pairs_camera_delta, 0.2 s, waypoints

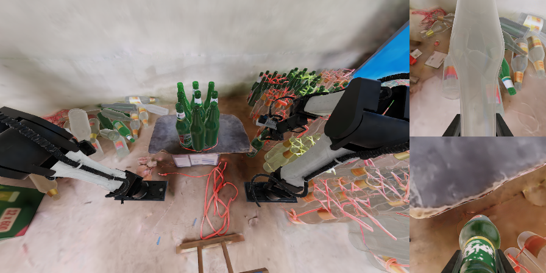R 320 -4 627, -46 37 80, 32 -78 54, 33. L -592 39 565, -49 -34 80, 83 -45 32, 33. Camera 784, 0 -56 -83

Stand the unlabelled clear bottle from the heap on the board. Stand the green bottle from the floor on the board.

R: position x=+5 y=-30 z=-46 rotation rx=+1.2 ry=+1.8 rz=+3.3 grip=-33 | L: grip=-33
